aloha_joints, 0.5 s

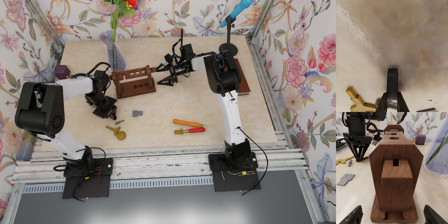R joints 17 139 92 -10 -79 -56, 421 2 73, -19 97 -17, 98 19 0, 77. L joints -12 96 51 -49 11 -71, 235 222 18, -9 -17 -98, 86 -50 1, 14. Camera -191 -34 829, 47 -1 -88, -4 -100 -1
[-0.213, 1.679, 0.896, -0.862, 0.191, -1.241, 0.15, 0.292, 2.427, 1.607, -0.174, -1.378, -0.980, 0.82]

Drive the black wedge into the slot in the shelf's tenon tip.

[-0.206, 1.670, 0.891, -0.853, 0.182, -1.250, 0.00, 0.292, 2.427, 1.607, -0.174, -1.378, -0.980, 0.83]
